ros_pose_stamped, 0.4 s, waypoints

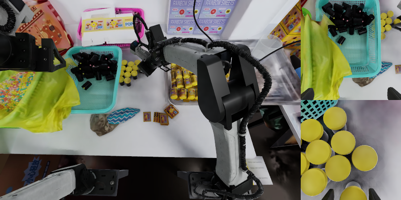R 483 53 39, 31 47 -82, 82 -57 -1, 46. L 281 278 305, 47 0 -88, 0 -100 0, 94. Camera 57 0 554, 44 2 -90, 2 -100 -2
right_pose: {position: {x: 0.4831, y: 0.0526, z: 0.0390}, orientation: {x: -0.846, y: -0.444, z: -0.259, w: 0.144}}
right_gripper: {position: 0.0458}
left_pose: {position: {x: 0.2807, y: 0.2780, z: 0.3045}, orientation: {x: 0.971, y: -0.001, z: 0.241, w: 0.002}}
left_gripper: {position: 0.0940}

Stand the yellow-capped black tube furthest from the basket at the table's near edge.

right_pose: {position: {x: 0.4829, y: 0.0504, z: 0.0372}, orientation: {x: -0.848, y: -0.441, z: -0.258, w: 0.139}}
right_gripper: {position: 0.0463}
